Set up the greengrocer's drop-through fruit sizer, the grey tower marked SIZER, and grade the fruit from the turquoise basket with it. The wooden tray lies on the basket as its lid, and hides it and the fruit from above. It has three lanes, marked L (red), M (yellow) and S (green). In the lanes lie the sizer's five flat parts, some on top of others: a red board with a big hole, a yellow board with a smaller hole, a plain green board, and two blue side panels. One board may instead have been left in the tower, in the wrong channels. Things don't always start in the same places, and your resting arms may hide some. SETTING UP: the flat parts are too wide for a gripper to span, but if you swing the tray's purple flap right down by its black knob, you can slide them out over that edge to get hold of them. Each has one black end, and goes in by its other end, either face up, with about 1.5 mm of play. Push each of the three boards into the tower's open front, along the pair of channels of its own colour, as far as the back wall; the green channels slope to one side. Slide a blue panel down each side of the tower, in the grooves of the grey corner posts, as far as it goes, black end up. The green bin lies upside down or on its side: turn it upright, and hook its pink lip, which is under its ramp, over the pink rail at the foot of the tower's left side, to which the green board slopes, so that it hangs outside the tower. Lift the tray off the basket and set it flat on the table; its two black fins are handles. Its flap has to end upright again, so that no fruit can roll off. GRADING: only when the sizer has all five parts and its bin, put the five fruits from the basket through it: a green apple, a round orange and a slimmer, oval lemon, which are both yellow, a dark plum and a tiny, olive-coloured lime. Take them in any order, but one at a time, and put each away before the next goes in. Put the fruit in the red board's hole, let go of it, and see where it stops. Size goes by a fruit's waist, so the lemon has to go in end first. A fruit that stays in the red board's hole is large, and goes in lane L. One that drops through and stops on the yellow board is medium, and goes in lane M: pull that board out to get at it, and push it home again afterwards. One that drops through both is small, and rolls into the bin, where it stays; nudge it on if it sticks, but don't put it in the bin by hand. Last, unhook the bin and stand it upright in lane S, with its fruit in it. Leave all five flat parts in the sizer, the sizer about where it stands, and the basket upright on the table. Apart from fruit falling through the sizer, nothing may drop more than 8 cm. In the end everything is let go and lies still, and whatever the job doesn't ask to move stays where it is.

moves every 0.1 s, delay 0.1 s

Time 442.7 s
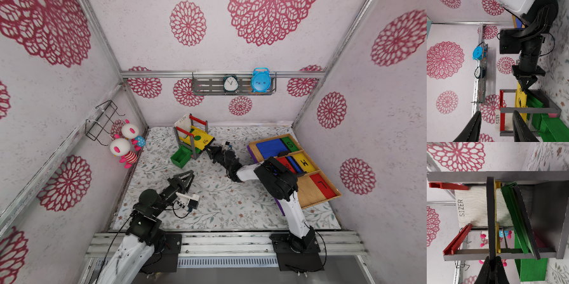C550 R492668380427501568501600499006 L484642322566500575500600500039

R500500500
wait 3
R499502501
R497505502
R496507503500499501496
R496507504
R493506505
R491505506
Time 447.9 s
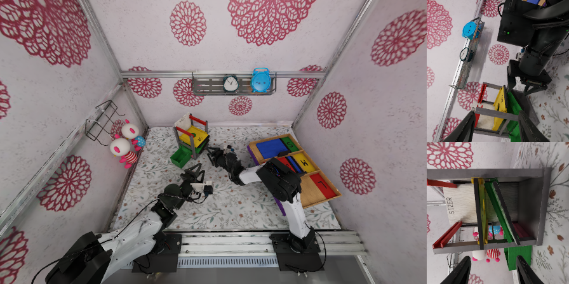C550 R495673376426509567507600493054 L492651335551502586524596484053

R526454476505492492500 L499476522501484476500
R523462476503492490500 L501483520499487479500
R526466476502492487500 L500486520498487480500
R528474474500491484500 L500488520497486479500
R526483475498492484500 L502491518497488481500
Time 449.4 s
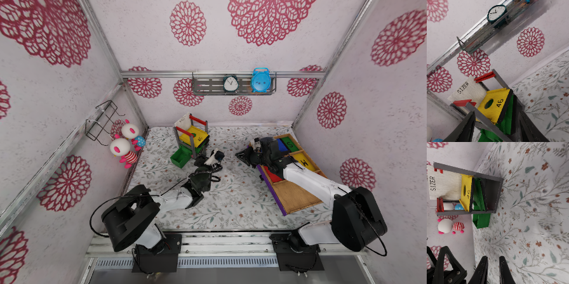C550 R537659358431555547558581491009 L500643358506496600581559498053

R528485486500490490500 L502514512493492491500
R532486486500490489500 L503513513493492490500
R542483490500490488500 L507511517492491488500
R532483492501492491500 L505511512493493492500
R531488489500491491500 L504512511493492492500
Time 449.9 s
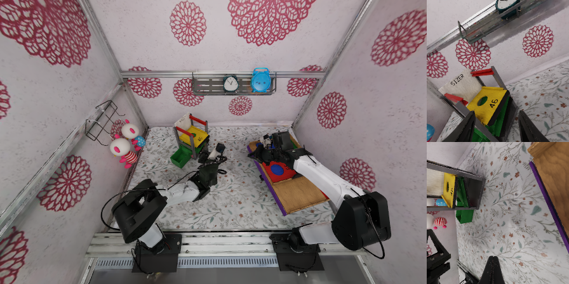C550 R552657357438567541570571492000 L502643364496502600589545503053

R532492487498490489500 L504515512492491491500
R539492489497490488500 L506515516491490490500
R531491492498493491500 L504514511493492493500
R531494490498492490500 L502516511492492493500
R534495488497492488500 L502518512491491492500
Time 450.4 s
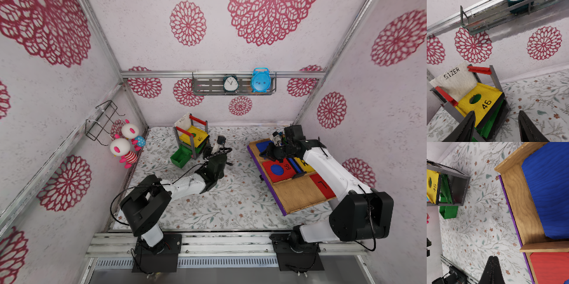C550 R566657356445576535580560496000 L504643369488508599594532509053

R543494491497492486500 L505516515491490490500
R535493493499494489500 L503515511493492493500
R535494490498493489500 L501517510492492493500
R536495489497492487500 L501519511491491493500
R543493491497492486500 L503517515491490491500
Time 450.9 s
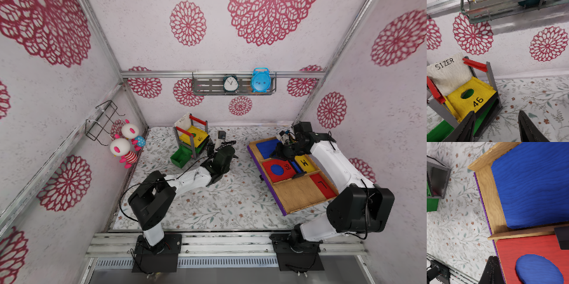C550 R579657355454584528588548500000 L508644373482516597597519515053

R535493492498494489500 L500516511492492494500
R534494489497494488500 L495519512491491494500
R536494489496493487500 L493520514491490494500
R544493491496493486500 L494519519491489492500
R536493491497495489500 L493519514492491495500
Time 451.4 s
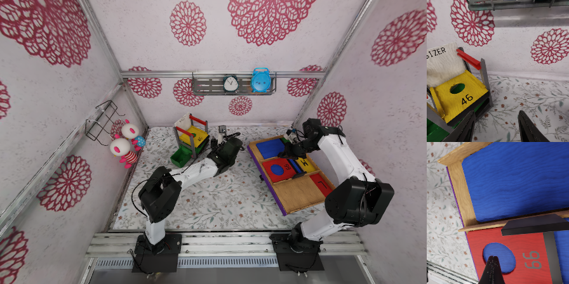C550 R594657355466591522594533505000 L511644379477525594597505522053

R535495489497494488500 L488522515492493498500
R536495489496493487500 L484525519492494499500
R544495491496493486500 L482525525493495499500
R535495492497495489500 L486521520494496500500
R523509491497496492500 L485520518495498501500
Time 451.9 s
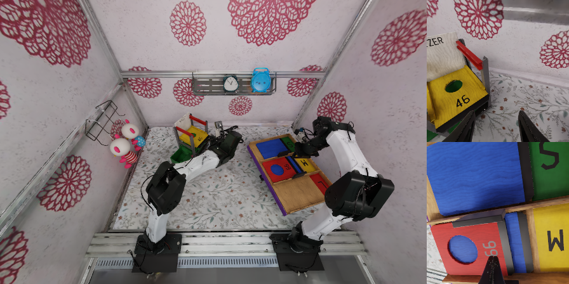C550 R607657354479596518598520510000 L509647386473531591596498529053

R512519492498496495500 L487518517496499502500
R509526492498497497500 L486517519497499502500
R508523496500498497500 L486517520497499502500
R507509500503499498500 L491513514497500502500
R506499502504500498500 L493511514498501503500
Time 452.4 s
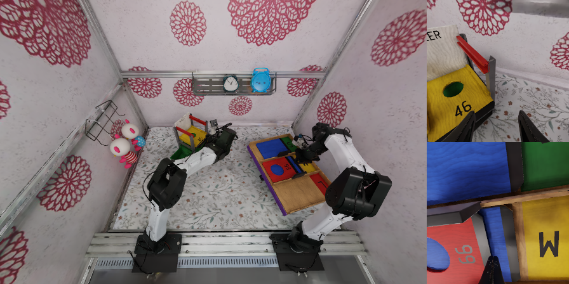C550 R614667351485598512598513513000 L503652392470534589595497532053

R504494501503501499500 L493509514498501503500
R503493499 L491510515498501503500
R502493497 L490512514498500503500
R502493496 L491512513498500503500
R501493496 L493512512498500504500
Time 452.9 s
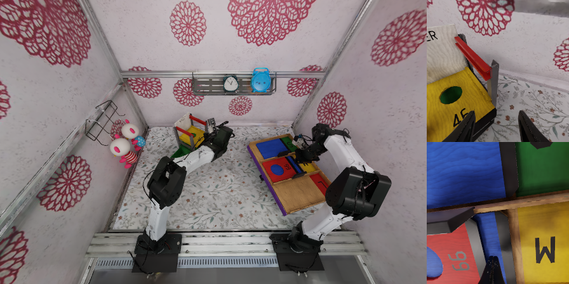C550 R615668353486598514598512514000 L500653396471534590595496532053

R500493497 L493512512498501504500
R499494498 L492511512498500504500
R499494499 L493509510498500503500
R499494499 L495509508498500503500
R499496499 L497509506498500503500
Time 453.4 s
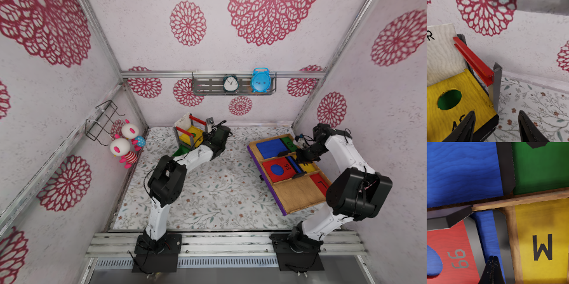C550 R615667352486598514598512513000 L498654398471534590595497532053

R500498500 L497508505498500503500
L497508505498500503500
L497508505498500503500
L497508504498500503500
L497505502
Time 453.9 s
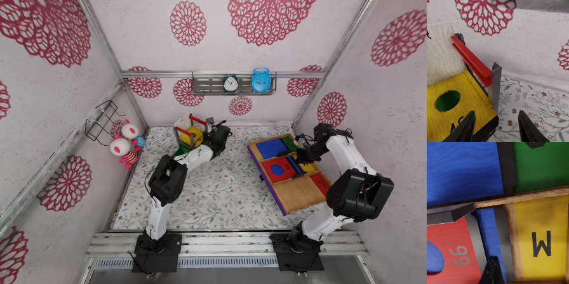C550 R615667352487598515598511513000 L498655399471534589595498532053

L499502501
hold
hold
hold
hold
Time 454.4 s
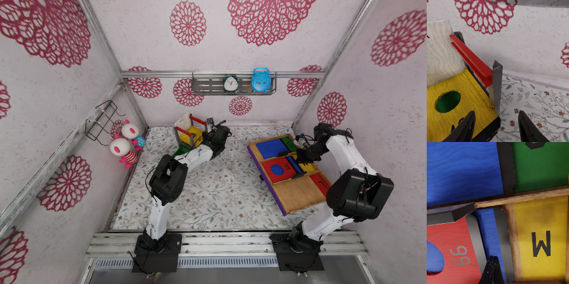C550 R615666352487598515598511513000 L498656400470534589595500532053

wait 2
L497502507
L494505514
L494505513
L493506514
L495504513
L497502514
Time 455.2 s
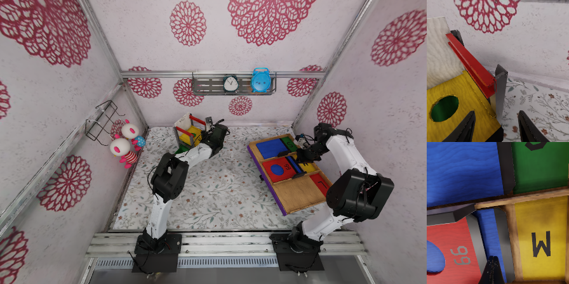C550 R615666352486598515598512513000 L495658404469535589595500532053

L497501510
L497501509
L498501508
L498501509
L497502509501500500500
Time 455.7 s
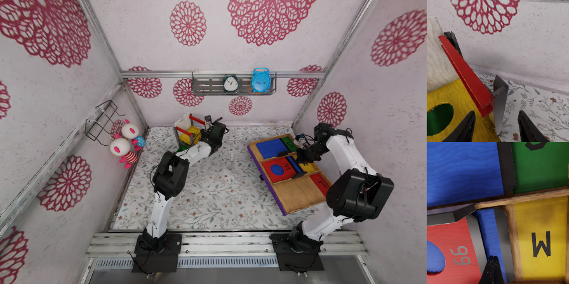C550 R615666352486598515598512513000 L494659408470535589595500532053

L496503509
L497502508
L498501505
L499499503
L500498502
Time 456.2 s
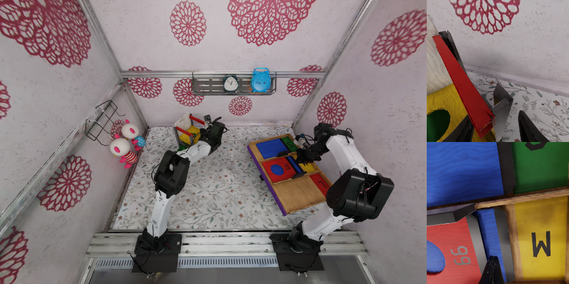C550 R615666352486598515598512513000 L493660410469535589595501532053

L500499502
hold
hold
hold
hold
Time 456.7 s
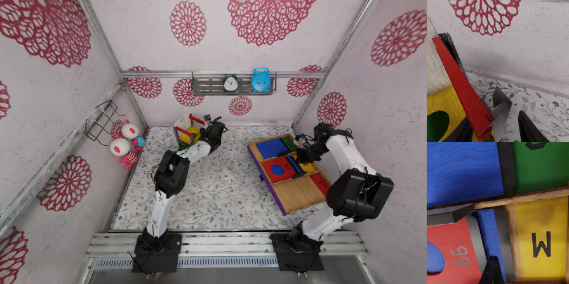C550 R615666352486598515598512513000 L493660411470534589595500532053

L500500500500500500460
L500500500500500500460
L500500500500500500464
L500500499500500500479
L500500499500500500479
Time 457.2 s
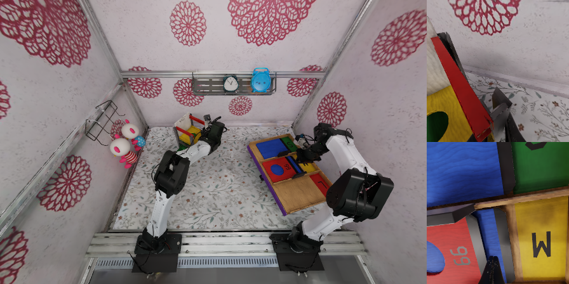C550 R615666352486598515598512513000 L493660411470534589595500532020

L500500499500500500479
L500500499
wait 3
L502500497500502500490
L504500494500505500490
L505500491500507500490
L507501488500509500490
L508501485498509500490
L510501485498510500490
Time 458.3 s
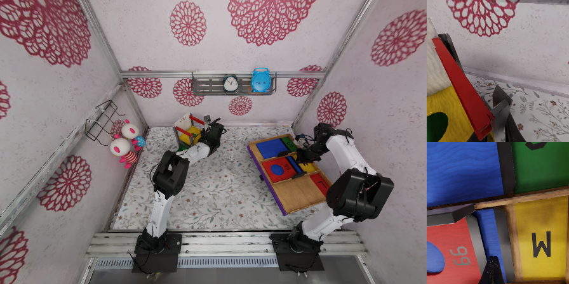C550 R615666352486598515598512513000 L494660410473532591596499528020

L510501484497509500490
L511501483497509500490
L511501483497508500490
L510501483497507500490
L510501484497506501490
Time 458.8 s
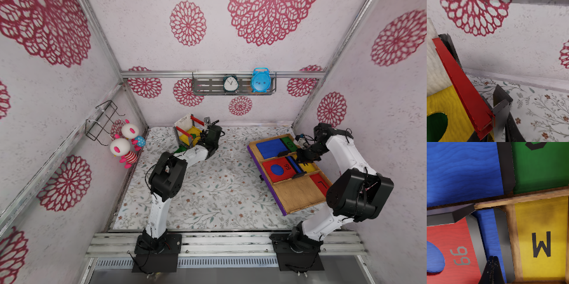C550 R615666352486598515598512513000 L495660407480531593598499522020

L511501483497506501490
L512501482497507501490
L513501482496506500490
L512501484496505501490
L511501485496504501490
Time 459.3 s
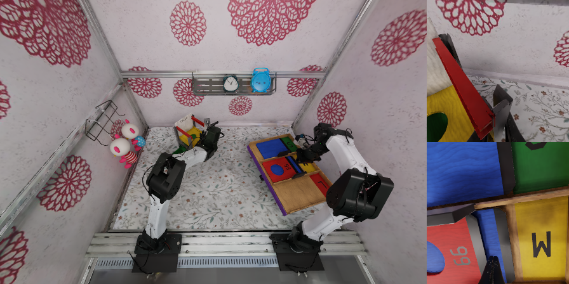C550 R615666352486598515598512513000 L495660405483531594598499518020

L511501486496504501490
L511501486496504501490
L511501486496504501490
L511501486496504501490
L510501487497504501490
L509501489497503501490
L508501491498502501490
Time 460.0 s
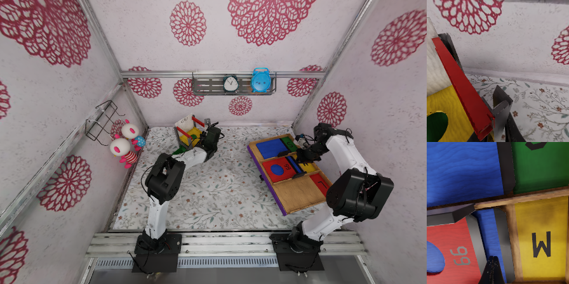C550 R615666352486598515598512513000 L496660404485532593599499516020

L507501492
L507501493
L510501489
L512501486
L514501483
L515501482
L515501481
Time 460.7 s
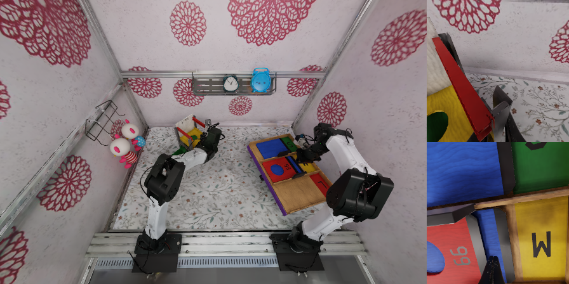C550 R615666352486598515598512513000 L497660402486533593599499516020

L515501481498502500490
L513501485
L512501486
L512501487
L512501486
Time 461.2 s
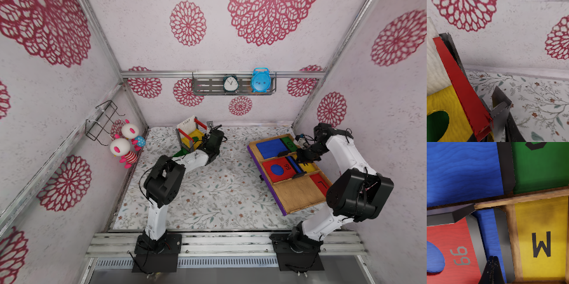C550 R615666352486598515598512513000 L499660399486533593599500515020

L513501485
L513501484
L513501485
L511501487
L510501490
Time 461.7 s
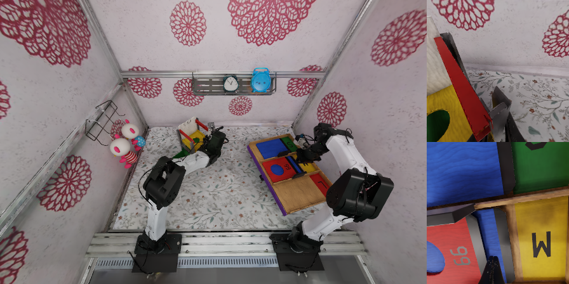C550 R615666352486598515598512513000 L501660396486533593599500514020

L508501492
L508501492
L508501492
L508501492
L508501492
L508501492
L505500495
L502500498500500500490
L502500498500500500535
L502500498500500500535
L502499498500500500529
L498497501
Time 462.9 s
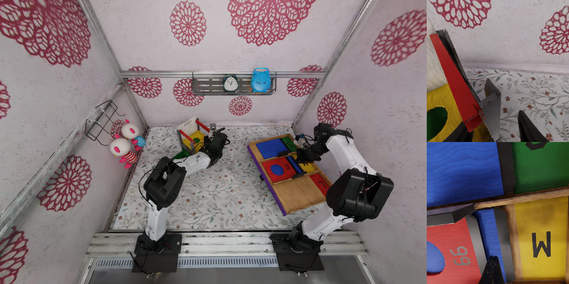C550 R615666352486598515598512513000 L503661394487534593599502513053

L496496503
L496496503
L496496503
L496496503
L496496503
L497493496
L499489489502499498500
L501486482
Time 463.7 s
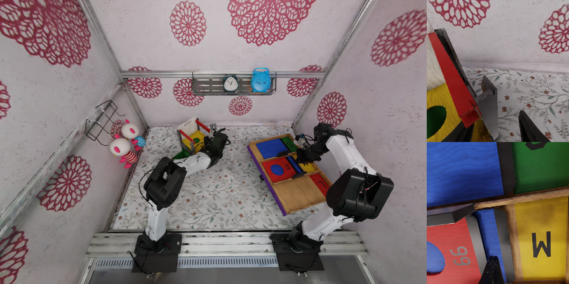C550 R615666352486598515598512513000 L503661394487535593599502513055

L503484477
L509488472
L514494466
L518501461499502503500
L519504460499502505500
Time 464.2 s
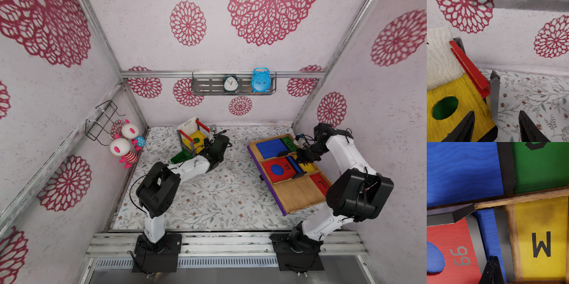C550 R615666352486598515598512513000 L505654385488532594599499513055

L518505465503505510500
L518506472507508514500
L518506477511510517500
L521501481513512519500
L524495482515514519500
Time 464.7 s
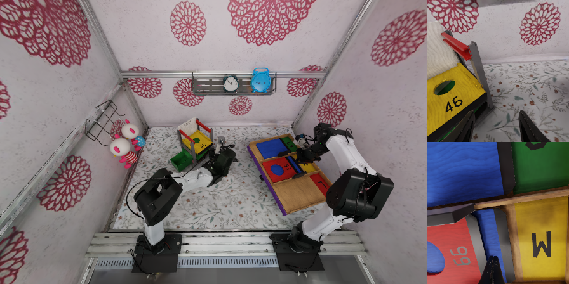C550 R615666352486598515598512513000 L511659373492529595599510505055

L527495482516515519500
L528499481516515519500
L529503481515515520500
L529507480514516521485
L530507479514517522485
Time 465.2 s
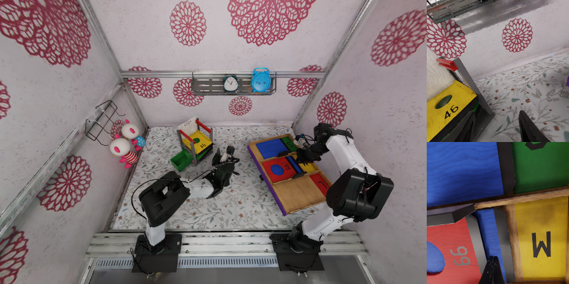C550 R615666352486598515598512513000 L519658366504512599595531493055

L530507479514517521491
L532507478515517521500
L532508477515518521500
L531508475515518522500
L531508475515518522500
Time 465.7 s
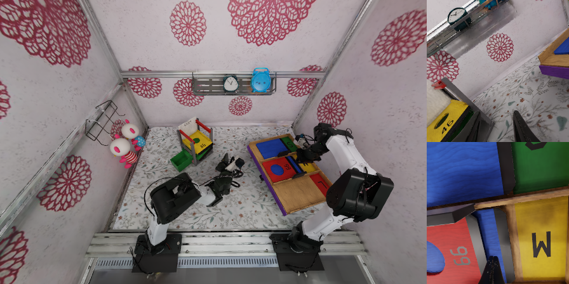C550 R615666352486598515598512513000 L528660358522499598580557483040

L531508474515518521500
L532510473514519522500
L531512472514519522500
L532512472514519522500
L532514472514519522500
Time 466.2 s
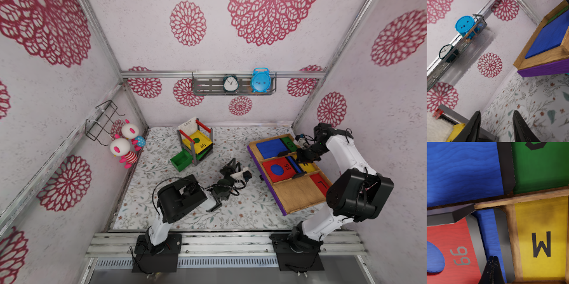C550 R615666352486598515598512513000 L536661351541492591560577480040

L532516471514519523500
L531517471514519523500
L530517470514519523500
L530518469514519523500
L530519469514519523500
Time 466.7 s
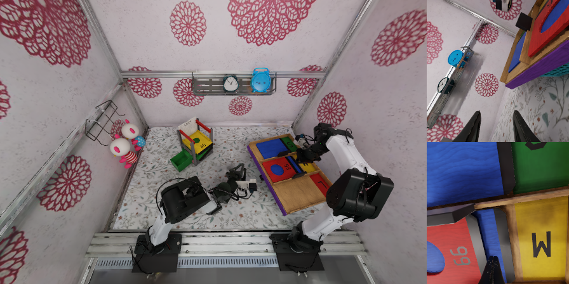C550 R615666352486598515598512513000 L545663344557491581538591483040

L531521469514519523500
L531523470514519524500
L532524470513519524500
L533521481510515519500
L533516491507511513500
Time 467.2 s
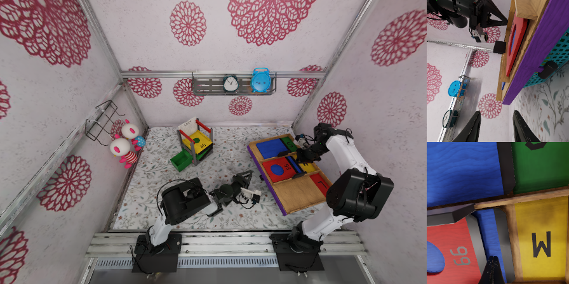C550 R615666352486598515598512513000 L554666335575495566511599495040

L530512498504508508500
L525516499502506507500
L521519498501505507500
L518519498500505507500
L517518498500505506500
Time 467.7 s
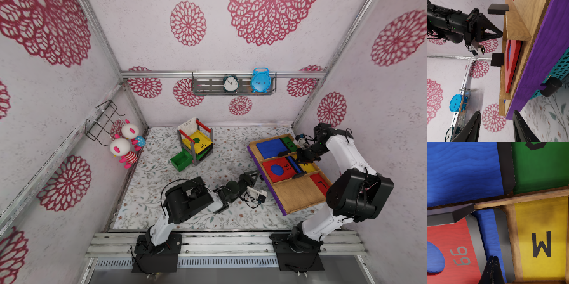C550 R615666352486598515598512513000 L562665336578496562505600500040

L516516497500505505500
L516516498500504504500
L515516498500504504500
L513516498500504504500
L510515496500504504500
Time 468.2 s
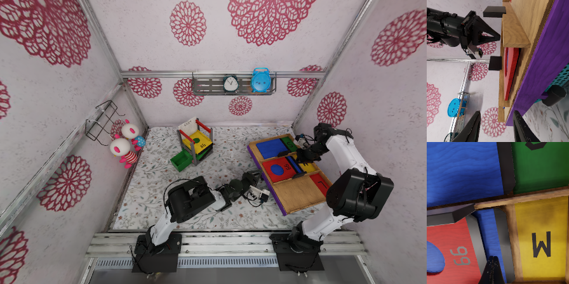C550 R615666352486598515598512513000 L566666337579497561503600500040

L508515495500503504500
L507515495500503504500
L507514496500503503500
L507514496500503503500
L506512495500503503500
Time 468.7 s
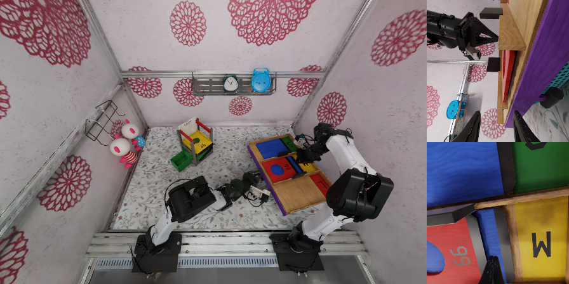C550 R615666352486598515598512513000 L566667337580498561502600500040

L504507496
L503501497
L502499499
hold
hold
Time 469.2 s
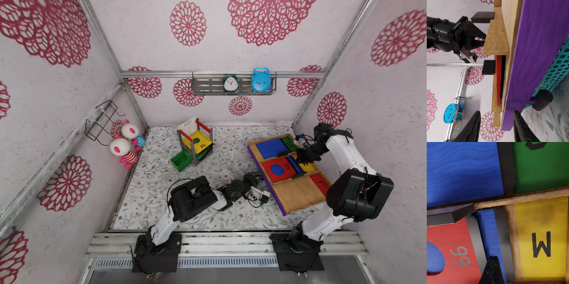C550 R615666352486598515598512513000 L568669337581500559500600500040

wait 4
R500505499
R500511498
R501516497501500500500
R501519496
R501512499
R501505501503499499500
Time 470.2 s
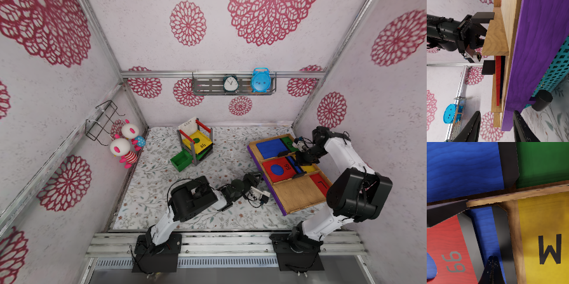C550 R615671351485598514598513512000 L568670337581500559499600500040

R501505501
R501505501
R496505500
R491505498
R486506497
